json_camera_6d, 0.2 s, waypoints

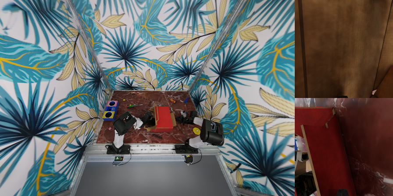R 300 230 892, -74 3 68, 49 71 50, 0. L 102 280 901, 77 30 56, 62 -56 -55, 0. Camera 890, 2 -63 -78
{"right": {"position": [0.300, 0.230, 0.892], "rotation": [0.463, -0.702, 0.541, 0.493, 0.712, 0.501], "gripper": 0.000}, "left": {"position": [0.102, 0.280, 0.901], "rotation": [-0.146, -0.773, 0.617, 0.619, -0.558, -0.553], "gripper": 0.000}}

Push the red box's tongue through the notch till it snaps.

{"right": {"position": [0.277, 0.222, 0.877], "rotation": [0.491, -0.672, 0.555, 0.485, 0.740, 0.467], "gripper": 0.000}, "left": {"position": [0.094, 0.290, 0.908], "rotation": [-0.174, -0.754, 0.634, 0.654, -0.570, -0.498], "gripper": 0.000}}
